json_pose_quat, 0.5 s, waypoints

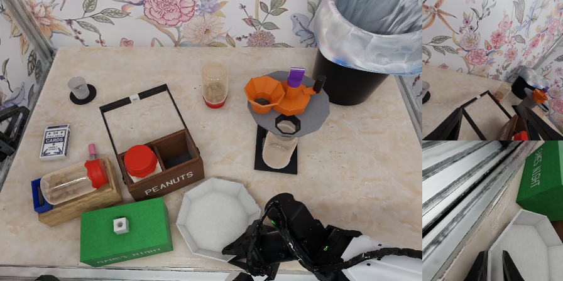R 117 -26 37, -5 79 -62, 69 47 55, 23. L 331 392 249, 86 -51 6, -45 -71 54, 73. Camera 3 -1 710, 51 3 -86, 3 -100 -2
{"right": {"position": [0.117, -0.026, 0.037], "rotation": [0.183, -0.327, -0.837, -0.398], "gripper": 0.023}, "left": {"position": [0.331, 0.392, 0.249], "rotation": [0.381, 0.687, 0.013, 0.619], "gripper": 0.073}}

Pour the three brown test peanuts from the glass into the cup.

{"right": {"position": [0.115, -0.041, 0.044], "rotation": [0.186, -0.338, -0.839, -0.383], "gripper": 0.024}, "left": {"position": [0.399, 0.391, 0.199], "rotation": [0.287, 0.718, -0.017, 0.634], "gripper": 0.072}}
